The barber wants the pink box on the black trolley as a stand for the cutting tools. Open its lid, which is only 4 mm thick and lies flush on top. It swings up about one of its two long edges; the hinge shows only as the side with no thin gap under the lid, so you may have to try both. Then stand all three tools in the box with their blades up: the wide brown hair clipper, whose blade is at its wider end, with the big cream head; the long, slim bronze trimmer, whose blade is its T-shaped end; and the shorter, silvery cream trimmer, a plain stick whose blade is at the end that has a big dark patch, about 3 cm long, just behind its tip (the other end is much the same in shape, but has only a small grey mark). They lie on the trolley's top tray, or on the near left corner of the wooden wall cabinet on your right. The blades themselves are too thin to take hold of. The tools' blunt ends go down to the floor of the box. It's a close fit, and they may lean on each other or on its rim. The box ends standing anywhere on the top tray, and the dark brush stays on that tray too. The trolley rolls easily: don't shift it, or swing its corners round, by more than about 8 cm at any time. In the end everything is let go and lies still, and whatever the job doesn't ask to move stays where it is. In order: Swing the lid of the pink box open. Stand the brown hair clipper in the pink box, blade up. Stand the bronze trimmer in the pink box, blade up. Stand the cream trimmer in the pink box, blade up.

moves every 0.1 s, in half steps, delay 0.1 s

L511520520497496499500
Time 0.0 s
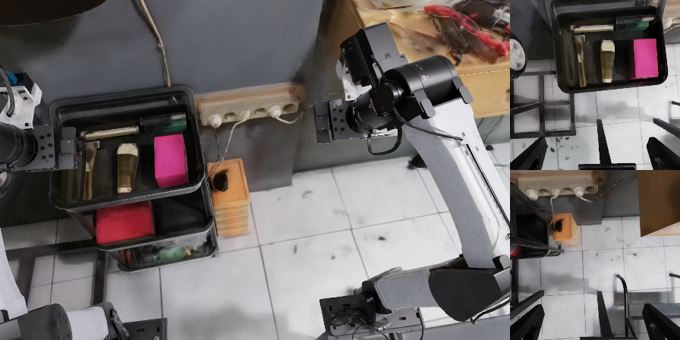C559 R546639353493589545599500515094 L416638335496590544599499511095

L522540539493490498500
L529554554491486497500
L531564559488486496500
L530564557488486496500
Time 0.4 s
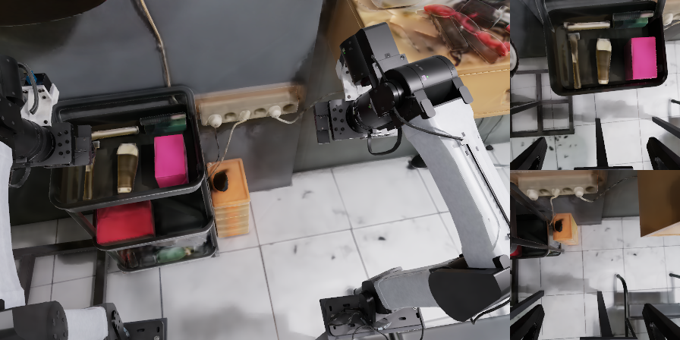C559 R546639353493589545599500515094 L421643340497591540599498511095

L535564554488488496500
L525544536493490498500
L527546535491492497500
L529550537489492498500
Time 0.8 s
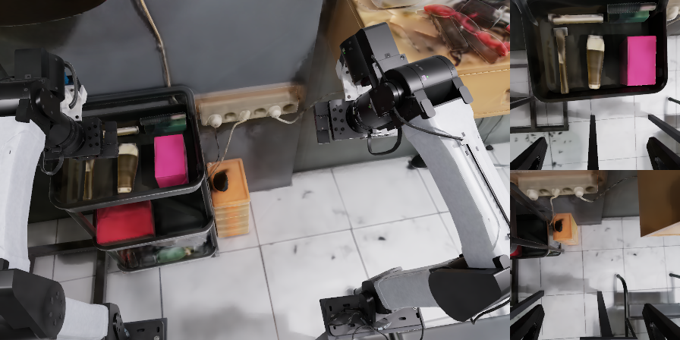C559 R546639353493589545599500515094 L426652348498594534599497513095

L538562544484494497500
L543572547482494496500
L543570545482492496500
L542564543484492497500
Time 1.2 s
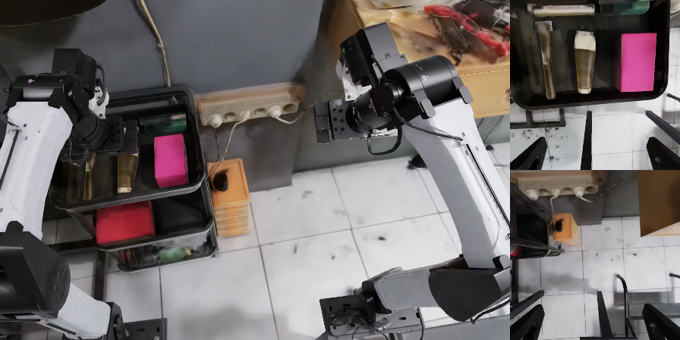C559 R546639353493589545599500515094 L433662354500597526599497513095

L542562543484492497500
L541558547484492497500
L541554547484494497500
L543558545482494498500
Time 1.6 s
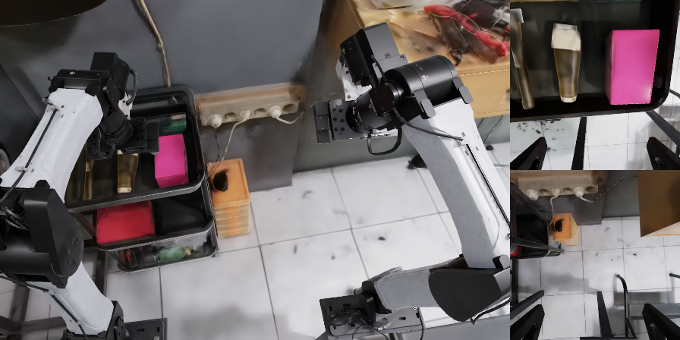C559 R546639353493589545599500515094 L439673361501599516599497514095

L545560540480494498500
L543558534480494496500
L529540518484494497500
L523532511487494498500
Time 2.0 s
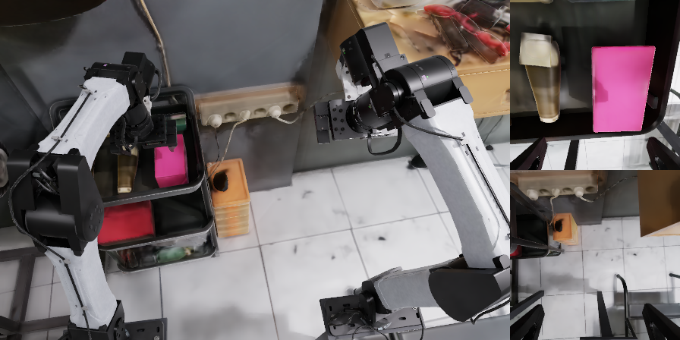C559 R546639353493589545599500515094 L446683369501600508599498515095

L521524512489496499500
L525524517491498499500
L523528511489498498500
L518528504487498498500
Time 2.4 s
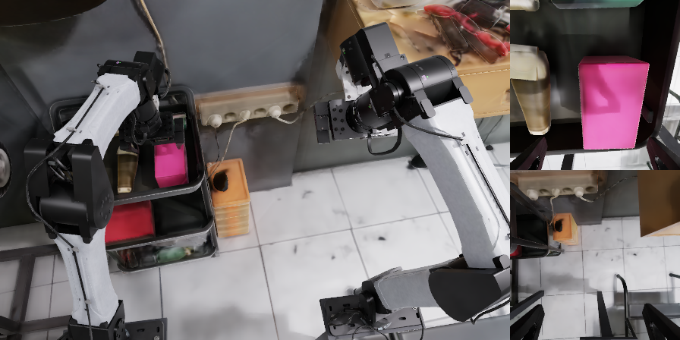C559 R546639353493589545599500515094 L448687374501600507599498515095

L515522501489496499500
L516518499489498499500
L516518497489498499500
L515518499489498499500
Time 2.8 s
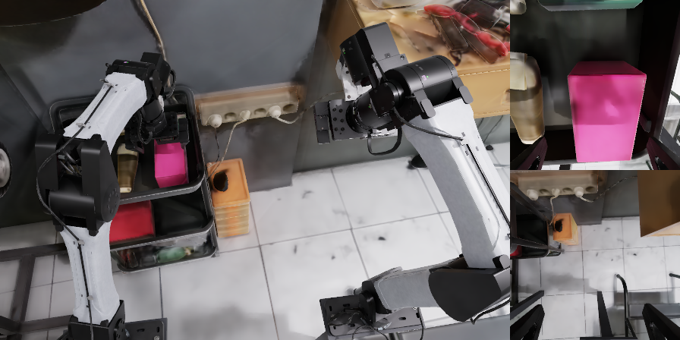C559 R546639353493589545599500515094 L450690376502600505599498515095

L514520497489498499500
L510516492489498499500
L509512489489498499500
L508508487491496499500
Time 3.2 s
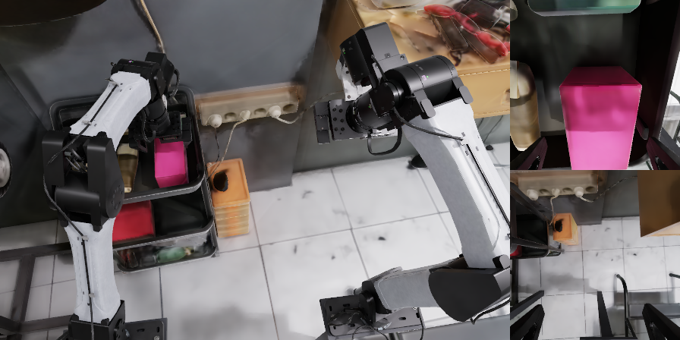C559 R546639353493589545599500515094 L451691378501600504599498515095

L508506487491496499500
L508508485491498499500
L506508485491498499500
L506508487491498499500
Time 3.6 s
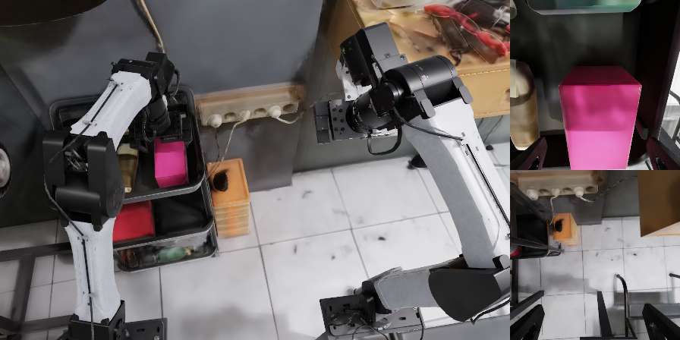C559 R546639353493589545599500515094 L451691377502600504599498516095

L503506491493498498500
L503502495
hold
hold
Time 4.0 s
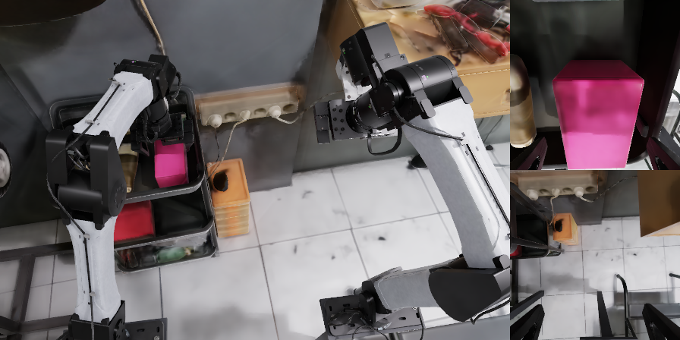C559 R546639353493589545599500515094 L452693376502600500599498517095

hold
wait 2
L500508500503500501495
L503516497503500501495
L503520495503500501495
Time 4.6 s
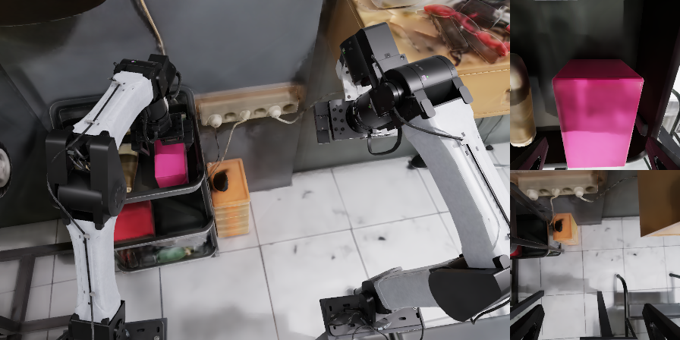C559 R546639353493589545599500515094 L452693376503600500599497517092

L501518491
L501508496
hold
L499492503
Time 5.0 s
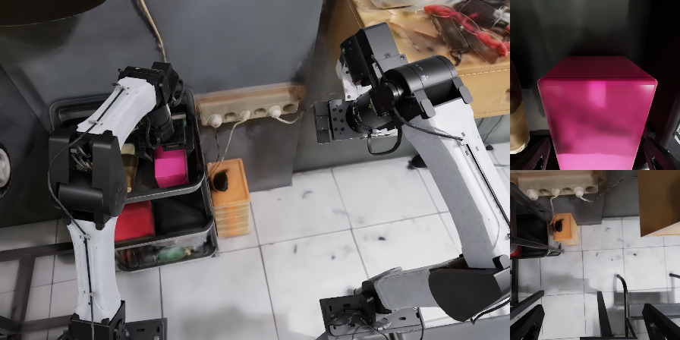C559 R546639353493589545599500515094 L453697374502600498599498517088

L498490501
L497490499504500501495
L499486498504500501495
L501482502504500501495
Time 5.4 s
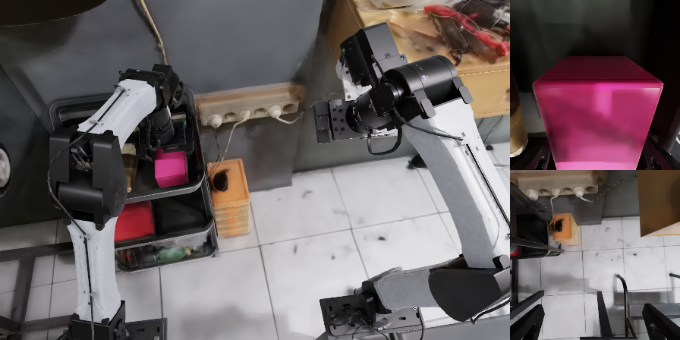C559 R546639353493589545599500515094 L453698374502600498599498517085

L501484502504500499495
L500492500502500499495
L500500500500500500495
L498502501498500501495
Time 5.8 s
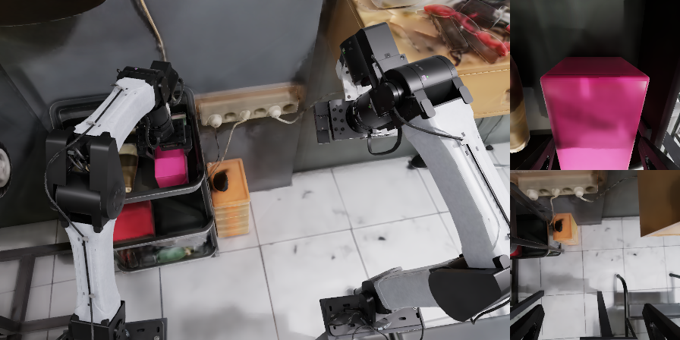C559 R546639353493589545599500515094 L453695375503600501599497517078

L497504499498500501495
L500502500498500501495
L500502500498500501495
L500502500499500498495
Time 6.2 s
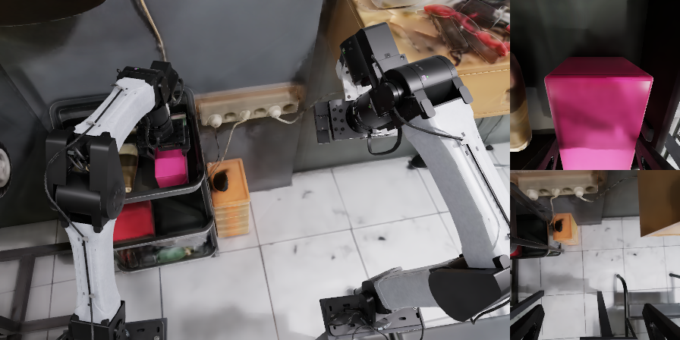C559 R546639353493589545599500515094 L452695374501600501599499517071

L503502501499500498495
L503502501499500498495
L503502501499500498495
L509498503502502482509
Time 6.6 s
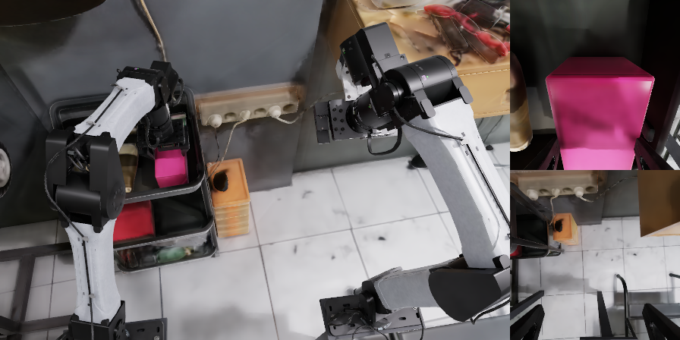C559 R546639353493589545599500515094 L452695374501600501599499517070

L519492506505506465500
L523484505508508449500
L522480503511510439500
L522478501512510437500
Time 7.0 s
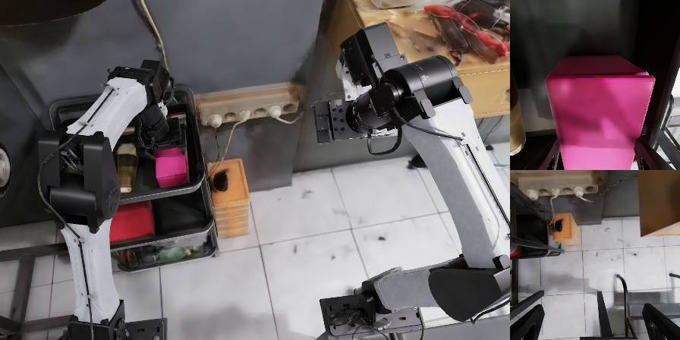C559 R546639353493589545599500515094 L452694374514599501598486517070

L520476502514510436500
L515480499513508445500
L510484499511506456500
L508488497509504465500
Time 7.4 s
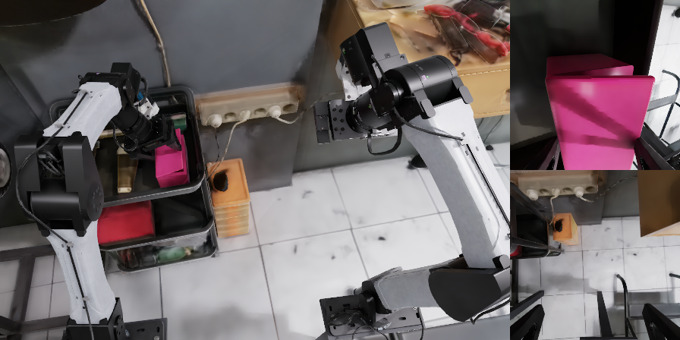C559 R546639353493589545599500515094 L452692374540592505590460516070

L503490497507504470500
L499492496508502472500
L499494496505502477500
L501496497505502484500
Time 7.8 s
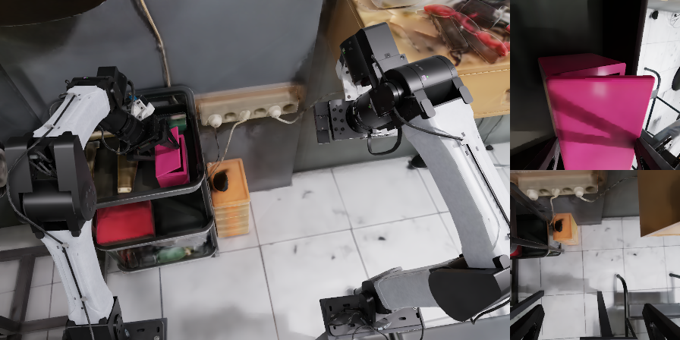C559 R546639353493589545599500515094 L451691374551586507584448515070

L501498497503502491500
L501498497502502493500
L501498497503502495500
L501498497503502495500
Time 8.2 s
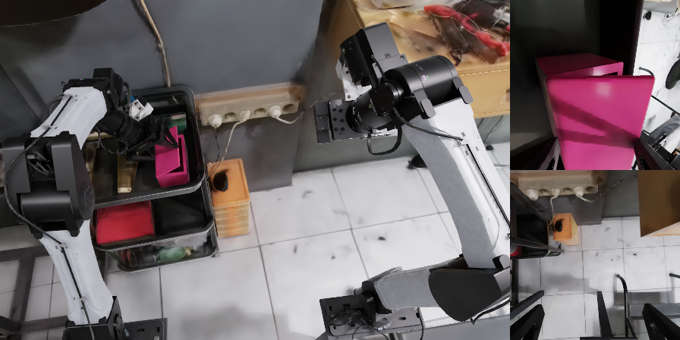C559 R546639353493589545599500515094 L451691374554584508583446515070

hold
hold
hold
hold
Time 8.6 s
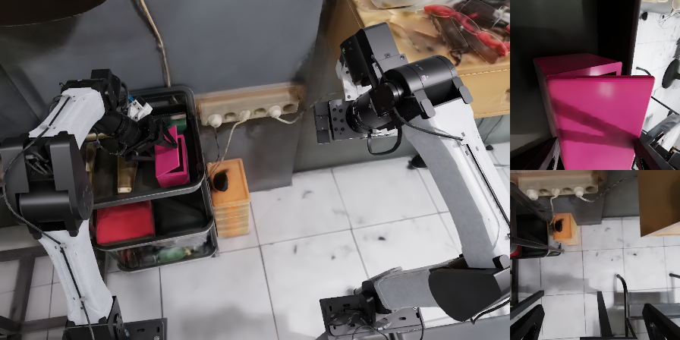C559 R546639353493589545599500515094 L451691374556582508581443515070

hold
L501500497500502500524
L499500498500502500524
L498500501501500502514
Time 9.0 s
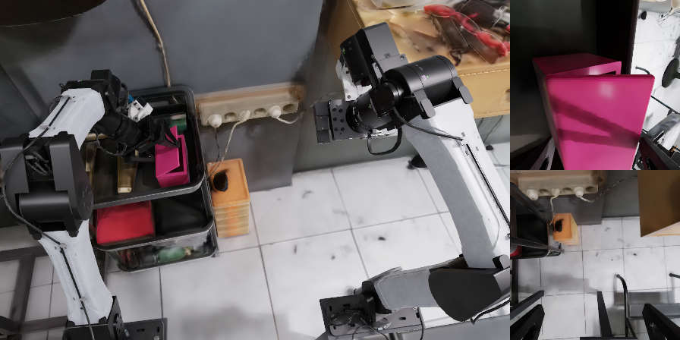C559 R546639353493589545599500515094 L451691374556582508581443513087

hold
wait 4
L496512499496498514500
L491522499493496523500
L491528499493496530500
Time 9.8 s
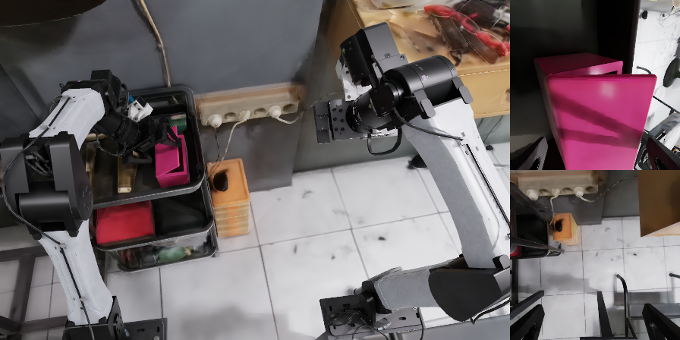C559 R546639353493589545599500515094 L451692374555583508582445513094

L494526500494496525500
L489524499491496530500
L485524499491494537500
L485522499492494539500
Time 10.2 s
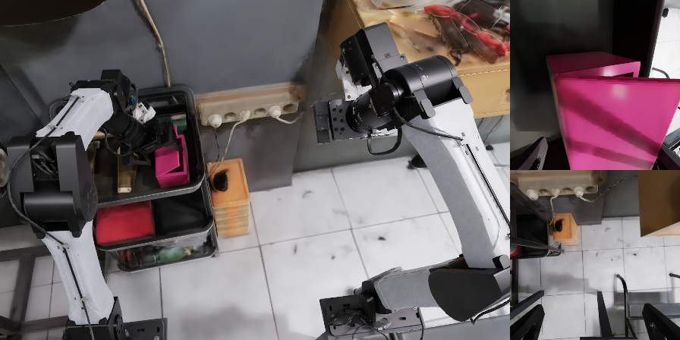C559 R546639353493589545599500515094 L450694373543590506589456515094

L489514506493498542500
L494506513494500546500
L492504515495498542500
L492516507493496530500
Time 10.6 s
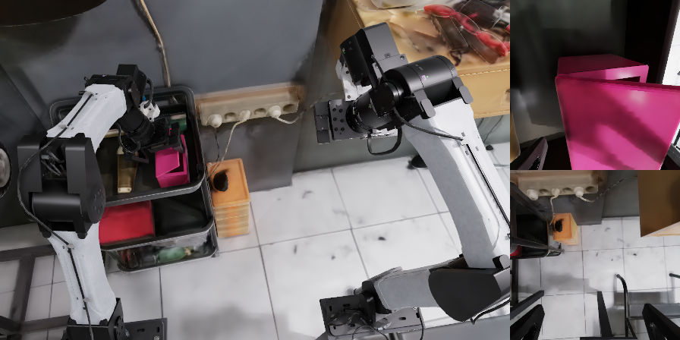C559 R546639353493589545599500515094 L451693374526596506595473513094

L485530494489494518500
L485534492487494511500
L488530496490496508500
L491530497489496506500
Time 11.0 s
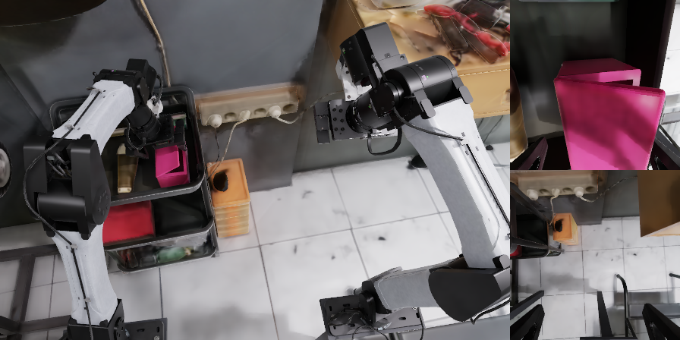C559 R546639353493589545599500515094 L451693375518598506597481513094

L493524498493498504500
L496510501
L499498504
L501494504
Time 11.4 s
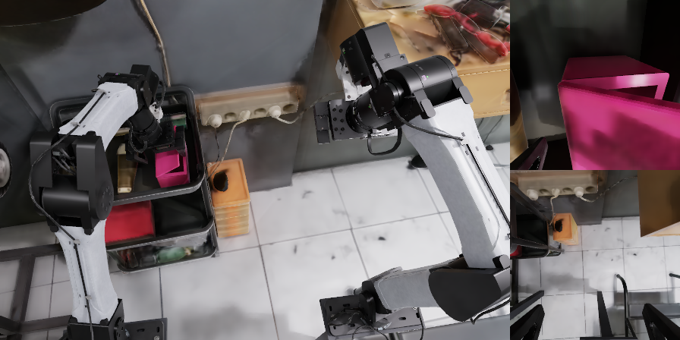C559 R546639353493589545599500515094 L450697374516599502598484515094

L501496504
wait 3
L490492491497500499500
L481486481494502500500
L468470479
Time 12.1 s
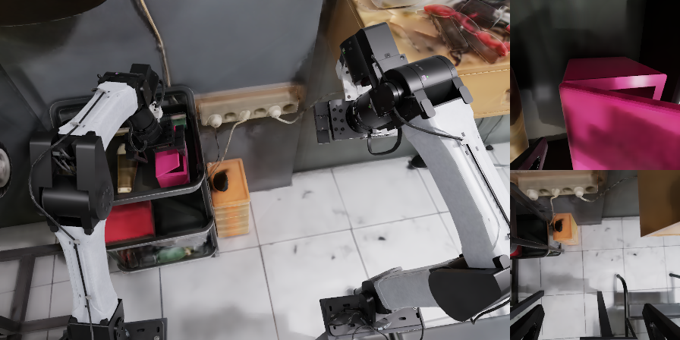C559 R546639353493589545599500515094 L450696374516599502598484516094

L458456482497504499500
L445446487
L435440488504506501500
L423444490508504499500
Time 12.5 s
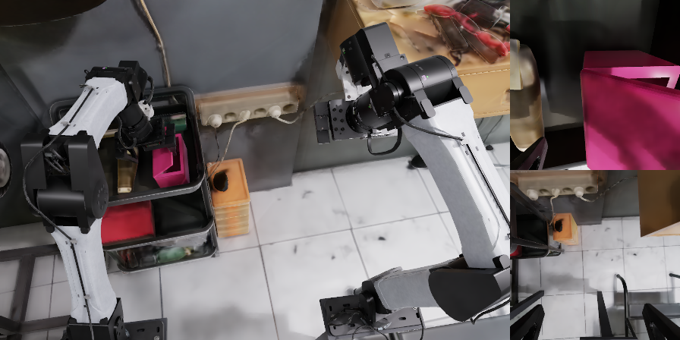C559 R546639353493589545599500515094 L444693372516599498597484516094

L416450490509504501500
L421462484506502500500
L430472481503502501500
L458470470498504501500
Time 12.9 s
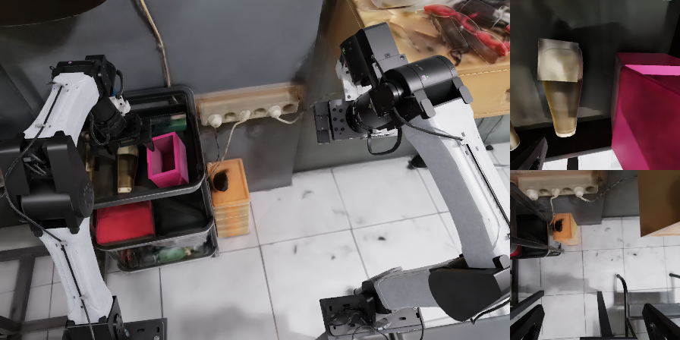C559 R546639353493589545599500515094 L431689371517599500597484518094

L480462460494506500500
L482432489505512503500
L473404520518516504500
L450428540525512506500
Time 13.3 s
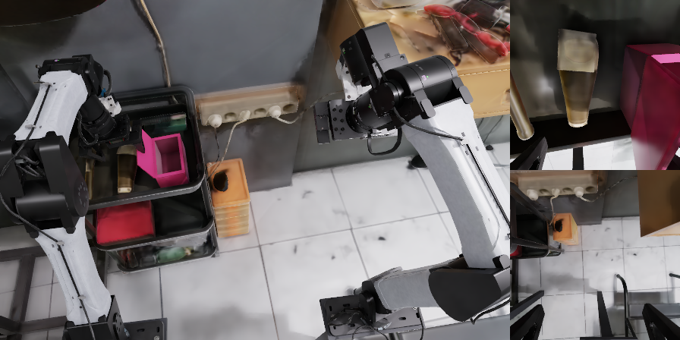C559 R546639353493589545599500515094 L427684370516599499597484517094

L432476538519508506500
L425528527508504506500
L437538527506506504500
L460556537508506506474
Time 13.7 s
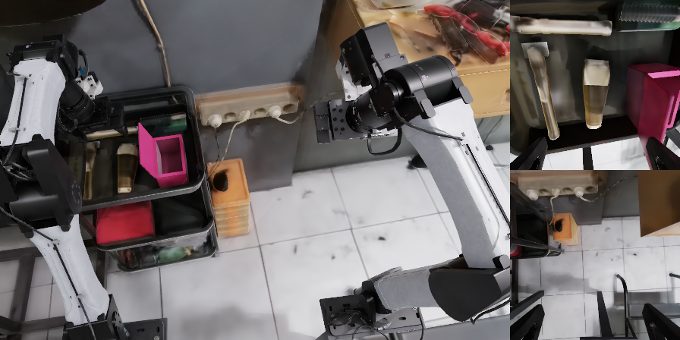C559 R546639353493589545599500515094 L418678375514599509598485514094

L477566544508506506474
L484576546510506505485
L488566534506506504500
L504560520501508502500
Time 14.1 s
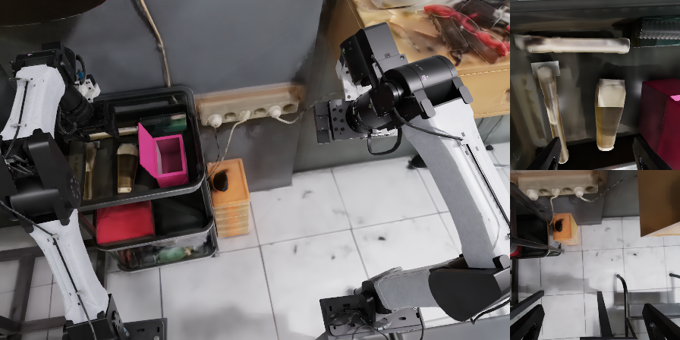C559 R546639353493589545599500515094 L414686381512599512598487513068

L517546513501508502500
L525542506499508503500
L530544502496510501500
L528538503498508501500
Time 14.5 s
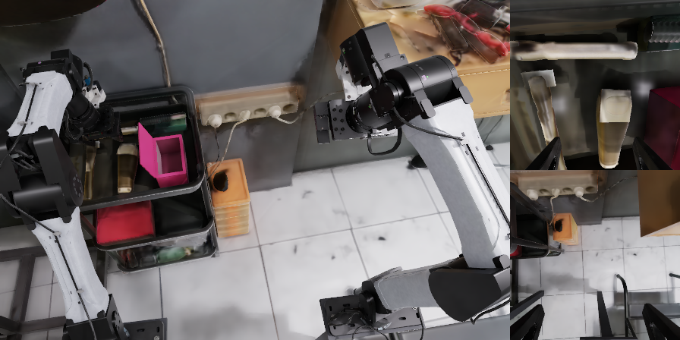C559 R546639353493589545599500515094 L415692382511599511599488512068

L522536503497506499500
L517534501
L517532501496504499500
L518534498496504499500
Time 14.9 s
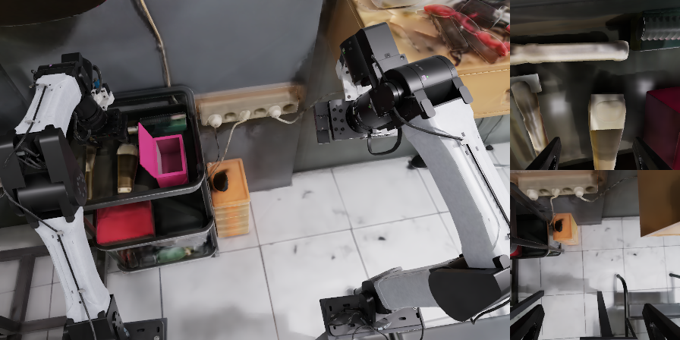C559 R546639353493589545599500515094 L418694383511599511599488509068

L520536497496504499500
L515532495
L509526497
L506522498
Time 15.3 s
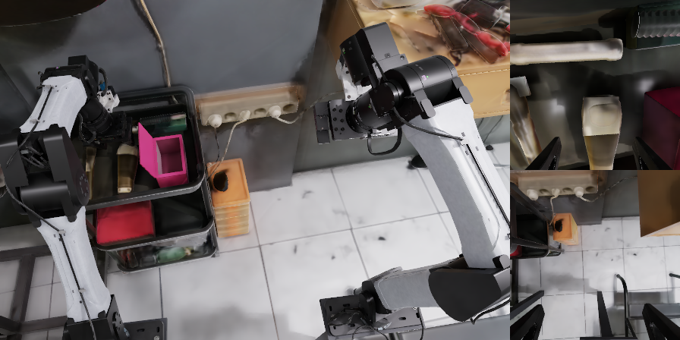C559 R546639353493589545599500515094 L420697383511599510599488508068

L506520498
L505520496
L505520496
L505518496
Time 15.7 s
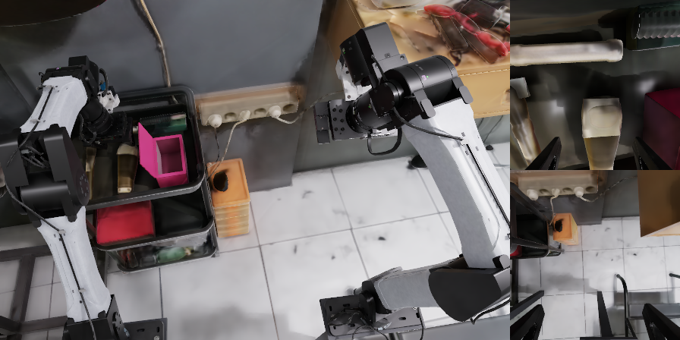C559 R546639353493589545599500515094 L420697383511599510599488508068

L506512498
L504504499
hold
hold
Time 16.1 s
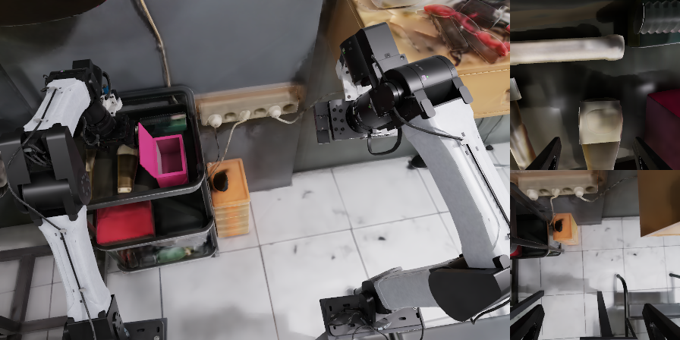C559 R546639353493589545599500515094 L421699382512599509599488507068

hold
L504520511503500501500
L510544524506498500500
L513562519503498501500
L513570508497500499500
